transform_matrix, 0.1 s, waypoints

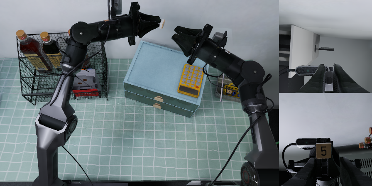R 418 -119 458, 60 80 3, -8 9 -99, 23. L 455 -52 467, 32 -94 -10, 7 -9 99, 6. Camera -1 1 937, 43 -1 -90, 0 -100 1
right matrix: 0.799 -0.084 0.596 0.418 -0.589 0.094 0.803 -0.119 -0.124 -0.992 0.025 0.458; gripper: 0.023
left matrix: 0.945 0.068 0.319 0.455 0.324 -0.087 -0.942 -0.052 -0.036 0.994 -0.104 0.467; gripper: 0.006

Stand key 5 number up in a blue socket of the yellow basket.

right matrix: 0.806 -0.070 0.587 0.414 -0.580 0.104 0.808 -0.117 -0.117 -0.992 0.043 0.465
left matrix: 0.946 0.067 0.316 0.455 0.321 -0.079 -0.944 -0.052 -0.039 0.995 -0.096 0.467; gripper: 0.002
